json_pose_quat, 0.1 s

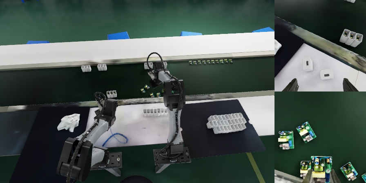R 518 -166 64, 34 9 -94, 39 -92 5, 26. L 297 206 144, 68 39 -63, 49 -87 -1, 66. Camera -157 8 984, 56 -3 -83, -7 -100 -1
{"right": {"position": [0.518, -0.166, 0.064], "rotation": [0.012, -0.964, -0.200, -0.177], "gripper": 0.026}, "left": {"position": [0.297, 0.206, 0.144], "rotation": [0.113, -0.873, -0.227, -0.416], "gripper": 0.066}}

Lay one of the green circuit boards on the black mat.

{"right": {"position": [0.521, -0.205, 0.067], "rotation": [0.018, -0.963, -0.204, -0.177], "gripper": 0.000}, "left": {"position": [0.290, 0.208, 0.148], "rotation": [0.098, -0.895, -0.200, -0.387], "gripper": 0.067}}
